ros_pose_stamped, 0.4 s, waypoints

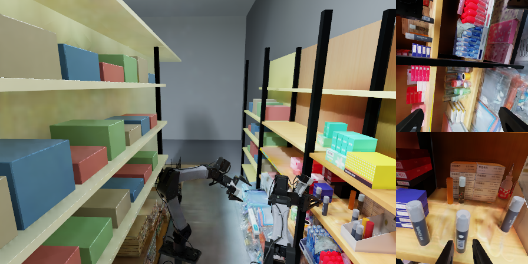R 158 -376 75, 42 -90 -9, -90 -43 5, 24. L 224 -53 15, 7 -90 -43, -31 39 -87, 92. Camera -841 -213 574, 91 37 -21, 38 -93 0
right_pose: {position: {x: 0.1578, y: -0.3760, z: 0.0749}, orientation: {x: 0.634, y: -0.380, z: 0.558, w: 0.378}}
right_gripper: {position: 0.0244}
left_pose: {position: {x: 0.2238, y: -0.0528, z: 0.0145}, orientation: {x: 0.150, y: -0.831, z: 0.532, w: 0.055}}
left_gripper: {position: 0.0918}

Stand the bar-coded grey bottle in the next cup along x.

right_pose: {position: {x: 0.1588, y: -0.3767, z: 0.0831}, orientation: {x: 0.620, y: -0.392, z: 0.569, w: 0.371}}
right_gripper: {position: 0.0235}
left_pose: {position: {x: 0.2226, y: -0.0527, z: 0.0149}, orientation: {x: 0.150, y: -0.834, z: 0.528, w: 0.056}}
left_gripper: {position: 0.0916}
